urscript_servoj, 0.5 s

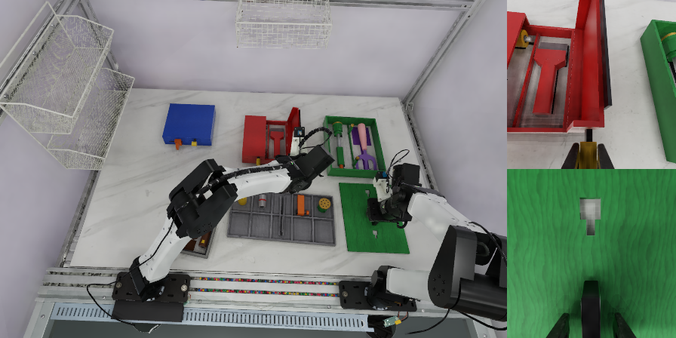R joints -10 77 34 -33 -2 -10, 237 -339 21, 24 0 -97, 0 -100 0, 34. L joints -56 128 95 -19 -37 -44, 392 -94 86, 77 -7 -63, -1 -100 10, 13. Camera -110 45 853, 51 0 -86, 3 -100 2
servoj([-0.1826, 1.3461, 0.5937, -0.5690, -0.0413, -0.1775]) # right
rq_move(164) # right
servoj([-0.9709, 2.2298, 1.6521, -0.3323, -0.6492, -0.7757]) # left
rq_move(221) # left

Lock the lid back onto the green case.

rq_move(162) # right
servoj([-0.9227, 2.1659, 1.4591, -0.1878, -0.6650, -0.7340]) # left
rq_move(255) # left
